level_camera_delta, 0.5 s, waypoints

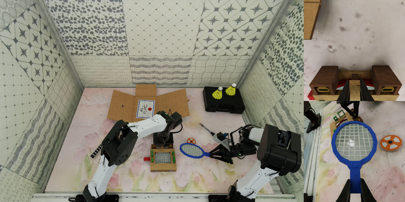R 303 812 316, -87 49 3, 26 41 88, 16. L 54 845 379, -1 100 -5, 100 1 1, 16. Camera 882, 0 77 64, 100 0 0

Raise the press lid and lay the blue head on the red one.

R500500500500500500484 L500433491561495499497
